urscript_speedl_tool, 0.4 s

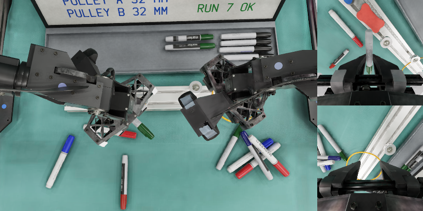R 136 577 131, -8 99 6, -57 -10 82, 45. L -67 569 90, 8 100 2, 69 -7 72, 13. Camera 681, -1 98 20, 100 1 0

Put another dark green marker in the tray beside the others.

speedl(in_tool([0.017, -0.058, -0.002, 0.06, -0.01, -0.21]), a=5) # right
rq_move(78) # right
speedl(in_tool([0.006, 0.115, 0.009, -0.08, -0.01, -0.36]), a=5) # left
rq_move(255) # left
